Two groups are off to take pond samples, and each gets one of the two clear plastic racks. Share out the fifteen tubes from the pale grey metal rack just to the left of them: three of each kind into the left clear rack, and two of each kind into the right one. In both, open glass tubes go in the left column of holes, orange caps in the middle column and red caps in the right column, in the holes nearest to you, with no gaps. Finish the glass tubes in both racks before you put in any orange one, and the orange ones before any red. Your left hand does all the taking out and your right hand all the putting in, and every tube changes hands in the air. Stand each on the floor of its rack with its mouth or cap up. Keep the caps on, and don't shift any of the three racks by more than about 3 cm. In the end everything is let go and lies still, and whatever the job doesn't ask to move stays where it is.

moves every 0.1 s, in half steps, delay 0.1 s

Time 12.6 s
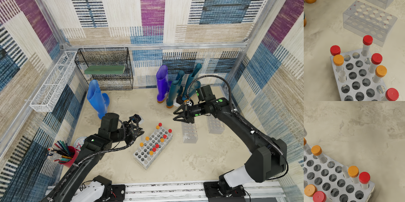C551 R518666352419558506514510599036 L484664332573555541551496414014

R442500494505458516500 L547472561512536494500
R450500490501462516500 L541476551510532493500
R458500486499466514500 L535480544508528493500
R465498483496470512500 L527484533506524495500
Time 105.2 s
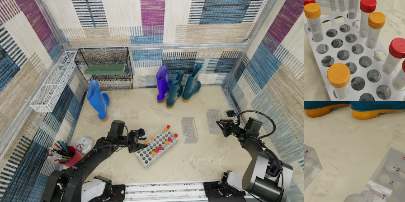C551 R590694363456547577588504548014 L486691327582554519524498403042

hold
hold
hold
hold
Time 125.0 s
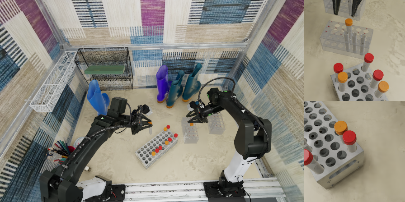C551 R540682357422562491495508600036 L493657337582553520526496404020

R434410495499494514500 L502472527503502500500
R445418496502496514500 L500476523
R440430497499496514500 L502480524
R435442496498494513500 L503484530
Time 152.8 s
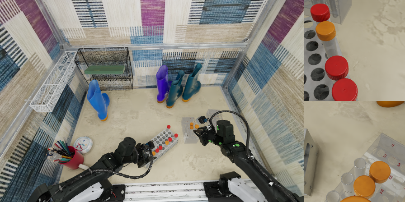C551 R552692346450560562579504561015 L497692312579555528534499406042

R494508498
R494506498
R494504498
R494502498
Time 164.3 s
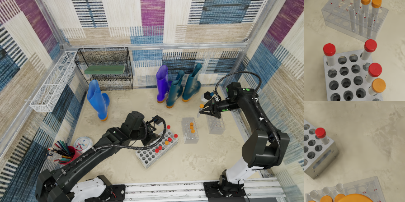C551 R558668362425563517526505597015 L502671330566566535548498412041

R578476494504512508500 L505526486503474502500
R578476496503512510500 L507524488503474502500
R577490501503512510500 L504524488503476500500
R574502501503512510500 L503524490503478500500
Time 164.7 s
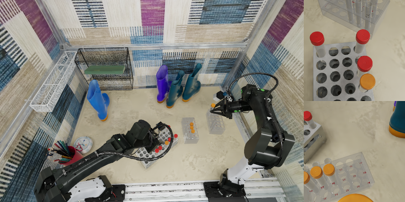C551 R573667363427564525535503594015 L505676325562569538554499416042

R573508503503512510500 L500522493503478500500
R552502501506508509500 L498514499504480498500
R549510502506508509500 L499512502504482498500
R549518502506510509500 L497516500504484498500
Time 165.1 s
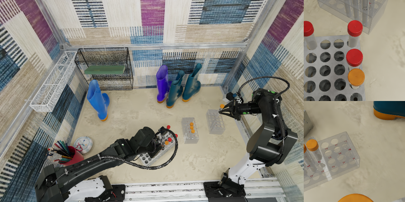C551 R585671364429564531542503591015 L506680322558570541558500419042

R558530504504512508500 L498518499503486500500
R550532503503512510500 L498516499503488500500
R539534505503508510500 L498514503503488500500
R529530502504506508500 L498514503503490500500
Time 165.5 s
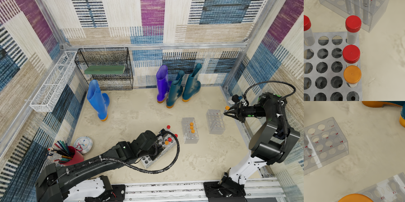C551 R594677365431563536548503588015 L507682321557570543560500420042

R523528503504506508500 L496516505501492498500
R520524500504506508500 L495516504500492500500
R516518502504504508500 L496514505502492501500
R513514500503504510500 L496512505502494501500
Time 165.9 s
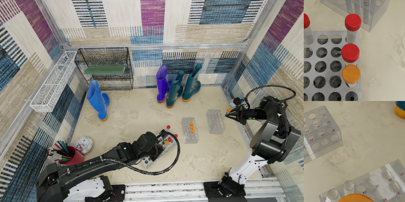C551 R598682365432563538550502586015 L507683320557570544561500421042

R510510500503502510500 L498512503503494500500
R504510495502502511500 L495512504503494500500
R499510494502502511500 L495514504502494501500
R498512493500502510500 L495512504502494501500
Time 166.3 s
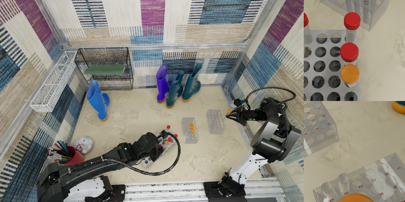C551 R600685366433563538551502586015 L507684320556570544561500421042

R496508495500502510500 L495510504502494501500
R498500496502502511500 L495510504503494500500
R498498496502502511500 L494510505503494500500
R498496496500502510500 L494510505500494500500
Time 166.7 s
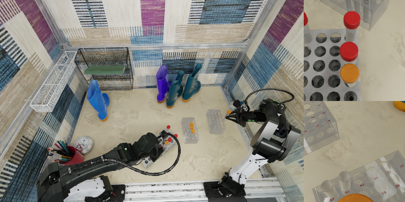C551 R600687365433563538551502586015 L507684320556570544561500421042

R496496495500502510500 L494506505501494498500
R496494495500502510500 L496504505
R495494496500502510500 L496504505
R495496496500500507500
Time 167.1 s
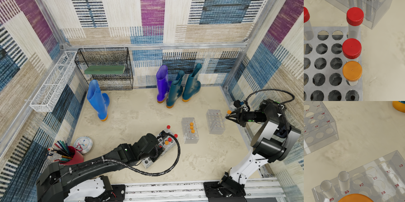C551 R601687365432562539552502586015 L507686321555570545563500422042

R495496496498500506500 L499496502
R495498496
hold
hold
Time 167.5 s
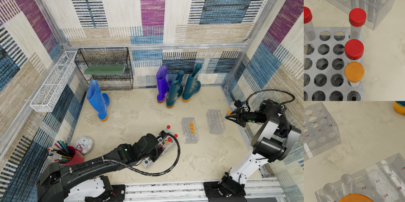C551 R600687365430560539552505585015 L507686321555570546564500423042

hold
hold
hold
hold
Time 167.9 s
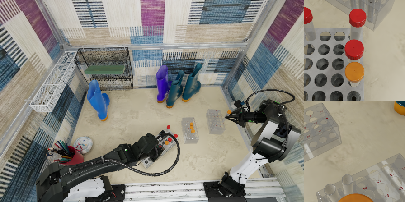C551 R600686365430560539552505585015 L506685321555569546564500423042

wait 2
R495500504 L504502501
R488500509 L506500502
R479500511 L514502511
R472500514 L522502517
R473498512 L533504525
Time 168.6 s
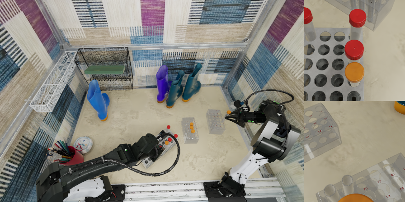C551 R599688365430560538552507585015 L507686321555570546564500423042

R482492511505500496500 L543498530
R493490510509502494500 L546492535504502495500
R497492508509502494500 L543494535505502494500
R495498506508500496500 L536498532505502494500
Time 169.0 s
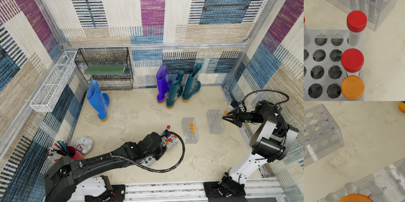C551 R596689366430560538552508585015 L511690324553572545564501423042

R496500509508500496500 L532500527504502495500
R497498508508500496500 L527494521504502495500
R495502506505500496500 L524492518504502495500
R497504508505498496500 L521492516504502495500
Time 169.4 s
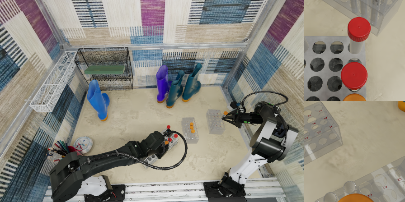C551 R596691366430560539553507585015 L513692326553571546564501423042

R497502508505498496500 L518492516
R495506506505498496500 L515496514
R495512506505498496500 L513498512
R495510506 L513498510
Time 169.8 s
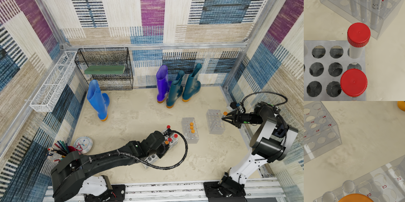C551 R596692366430560539553506585015 L514692327554570546564501423042

R495508506 L510502510
R495508506 L508502509
R495506506 L507504508
R495504506 L507504508
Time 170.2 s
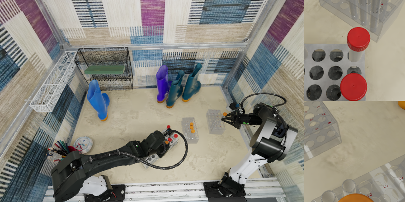C551 R596693366430560539553506585015 L515692327555569547564501423042

R495502506 L506504505
R496502505 L505506506
R496500505 L505506506
R496500505 L505504506
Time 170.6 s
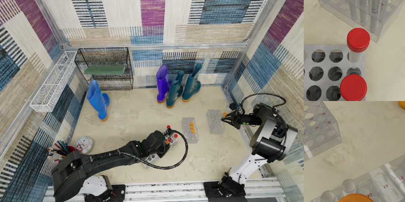C551 R596693366430560539553505585015 L515692328555570546564501423042

R496500505 L505498504
R498500503 L506494502
L506492502
L503492502
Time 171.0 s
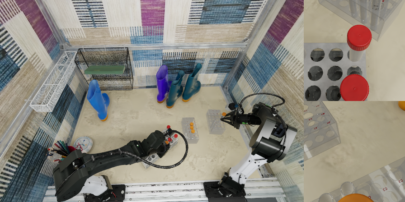C551 R596694366430560539552504585015 L515693328555570546563501423042

L503492502
L502496501
hold
hold
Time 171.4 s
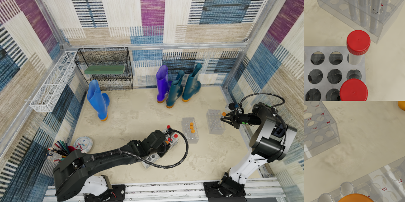C551 R596694367430560540552504585015 L516692328555570546563501423042

hold
R502510501 L500500500500500500474
R502520504499500494500 L500500500500500500474
R504540505498502493500 L500500500500500500486
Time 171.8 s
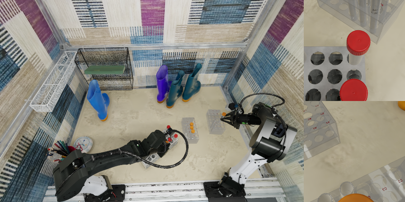C551 R596694367430560540552504585015 L516692328555570546563501423025

R502558507497500490500 L498500499
R504562505496500489500 L498494499
R505560506496500489500 L496488499499500502500
R508550506496502492500 L494476501499500502507
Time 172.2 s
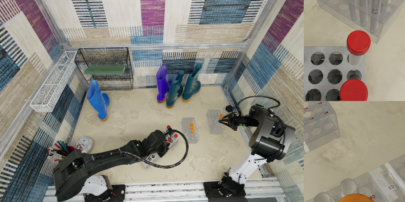C551 R595700366432562539552503585015 L516692328555570546563501423020

R508540503495502496500 L491468498
R508530503495500496516 L488454499
R508522503496500499516 L486444499
R506518499496500499511 L483434500
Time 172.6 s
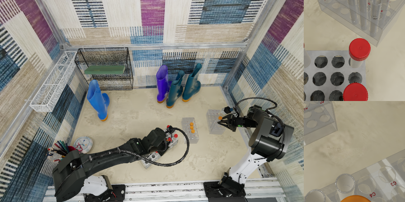C551 R595703367433563539552502585024 L516688329555570546563501423020

R507516498 L481432498
R520502487496498499500 L480432497
R530490477493498500500 L480432497
R527458475494496501500 L478436496496500505500
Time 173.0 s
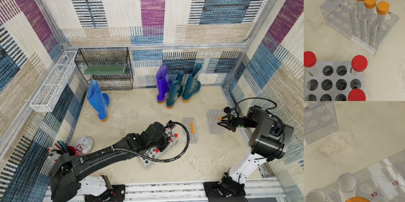C551 R595703366433564539552503585030 L516676330556569546563500422020

R522434474493496502500 L475440493495500506500
R488428476495490504500 L473450492495502506500
R461426478494488505500 L473460492495504506500
R443424479495486504500 L473468492495506506500
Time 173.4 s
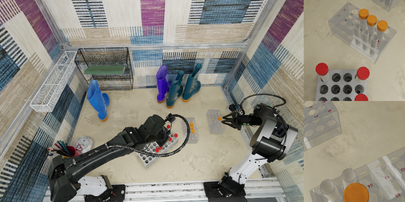C551 R597694364432563537551505586030 L515665332556568547564500423020

R448436486498486503500 L479476491495506506500
R448436489498486503505 L480476493496508505500
R447436490498488506505 L481476495498510503500
R439428491498486506500 L480474500498512503500
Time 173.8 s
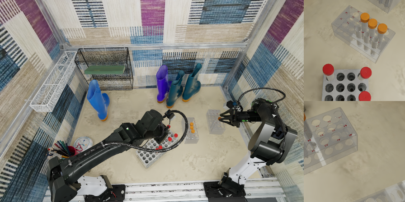C551 R589685362429563531544505590034 L513660332557569545562500422020

R449436491498490506500 L484480498498510503500
R446434492500490507500 L486482499498514503500
R440436492498490509500 L484490501496516505500
R430430497500486510500 L481490508496518505500
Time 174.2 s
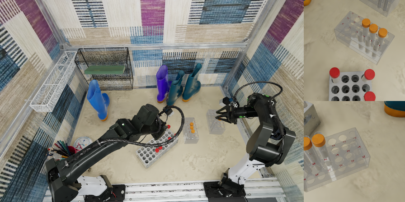C551 R580677361427563526537506593035 L510655334559568544559500419020

R441436498501490508500 L488496503496516505500
R438444496501490508500 L489500502496518505500
R429454494500488510500 L486504502495520504500
R415454496500484510500 L483504510496520502500
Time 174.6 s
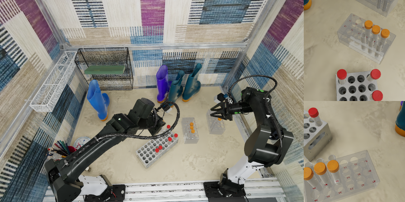C551 R570670361424562520529506595035 L508652337561568540555501416020

R432458501503488510500 L486504505496518502500
R433462502503488510500 L492506501496520502500
R429468501506488509500 L492506501496522502500
R415470503506484509500 L487506508496522502500
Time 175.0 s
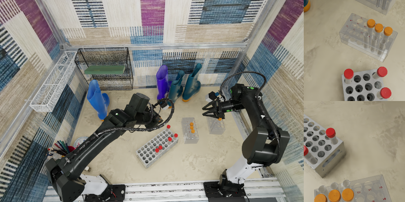C551 R558666359421560512520508598035 L505652341563568537549501413020

R429472504507486508500 L488508503494520501500
R432476506506488509500 L490508500494522501500
R428476508507488510500 L490508500494522501500
R416478509507484510500 L488506503494522501500
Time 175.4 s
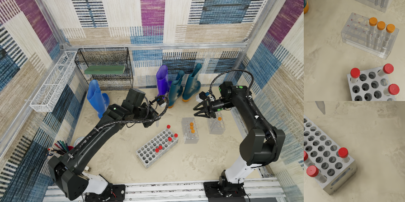C551 R545665358419558504511508599035 L503652345565569533544501410020

R428480508507486510500 L490506500494520501500
R429482511507486510500 L491508498494520501500
R426488514504486511500 L488508499494522501500
R414490515503482512500 L488508503493522500500
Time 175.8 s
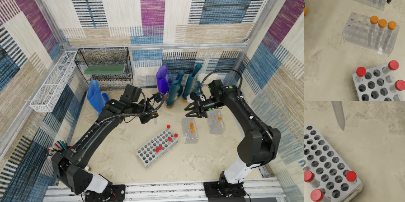C551 R533663356417556497501506600035 L500652348567569528537502407020

R425494513502486511500 L488508499493518500500
R428494516502486511500 L492508494493518500500
R432494514503488510500 L496508489493516500500
R429492514503486510500 L496506492493514500500
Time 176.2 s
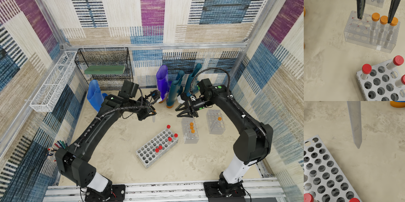C551 R521663355416554489491506599035 L498652351568569525532502405020

R436494512501488508500 L496508492491512498500
R448494516501490508500 L496508489491510498500
R465496516502494507500 L498508486491508498500
R469496514502494507500 L500506487491508498500
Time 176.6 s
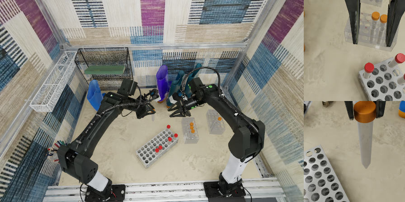C551 R512663354416552484484506599035 L497652352569569522529503404020

R472496514502494507500 L501504486491508498500
R470496513502494507500 L500506490491506498500
R472498511501494506500 L500508487490506500500
R473498512501494506500 L500508487490504500500
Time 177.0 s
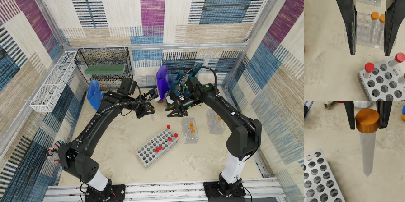C551 R509663354416552481482506598035 L497652353570569522527503404020

R473498512501494506500 L500506487491504498500
R476498512501496506500 L500506487491504498500
R482500511501496506500 L500508487491504498500
R486498512501498506500 L501506486491504498500
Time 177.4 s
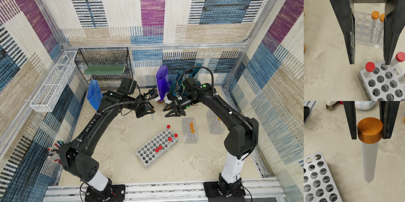C551 R506663354417552480480506598035 L496652353569569521527503404020

R490498513501498506500 L501506486491504498500
R490498513501498506500 L501506486491504498500
R490498513501498506500 L501506488491504498500
R490498513501498506500 L502506491493502500500
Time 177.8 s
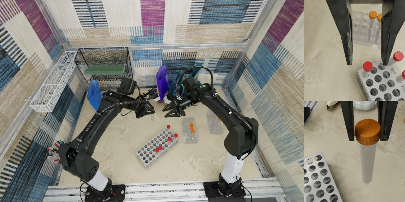C551 R505662354417551479479506598035 L496652352570569519526501403020

R493500510 L501504496
R495500506
R498498503
hold
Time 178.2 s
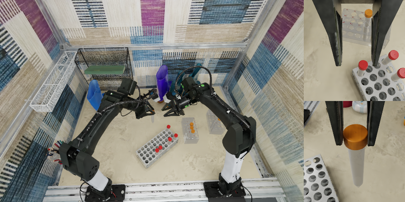C551 R504663355416550479479506598035 L496653351570569517525498403020

hold
hold
hold
R484506501502502501500
R467510500
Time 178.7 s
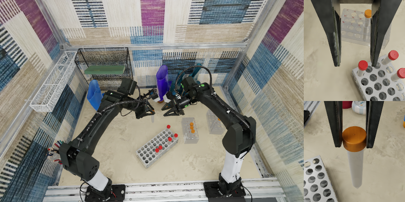C551 R504662355416549479479505598035 L497653351570569517525498403020

R442520491
R426526484
R435524486
R452516494501506496500
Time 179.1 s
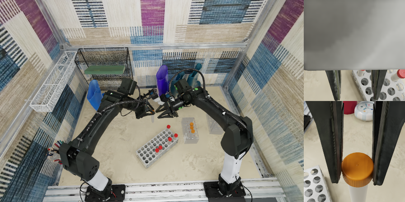C551 R495664352415547476475505597035 L497653351570569517525498403020

R478510506502508494500
R493510510502508494500
R498510509502508494500
R500510507502506494500
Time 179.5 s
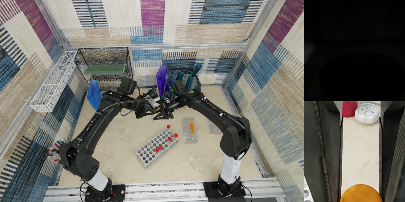C551 R490665351415547476476506597035 L497652352571569517525499403020

R499510504502506494500 L500504500
R499510504502504494500 L500504500
R500510503501504496493 L500504500
R502508501501504496493 L498504499
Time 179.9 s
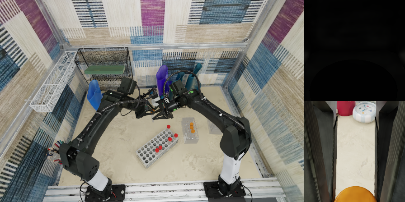C551 R490665352415548478477505597034 L497652352571569517525499403020

R503506502500502497478
R503500500501502498481
R503496500502500501490 L500504497500500500514
R503496500502500501495 L500504497500502500514
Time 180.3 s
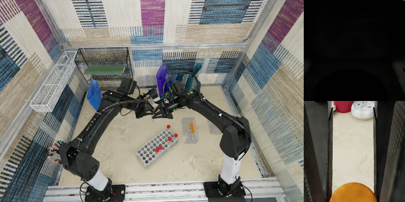C551 R490667352416550479479506598015 L496652352570569518525499403022

R506494499 L490494493499502502509
R510494500 L480484490
R528492503502504501506 L474478491500500500500
R544492508503508502500 L472470497504496495500
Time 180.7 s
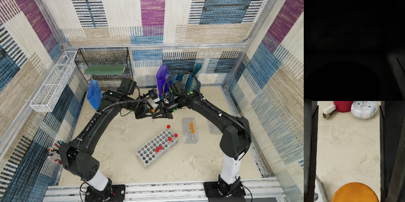C551 R490667352416550479479506598015 L495653351569570516525498403033

R568488506503520502500 L484476495506494495500
R586482510506530505500 L493480492509492492500
R578478509506530505500 L499482492509492492500
R578474514509532504500 L506490495509486492500
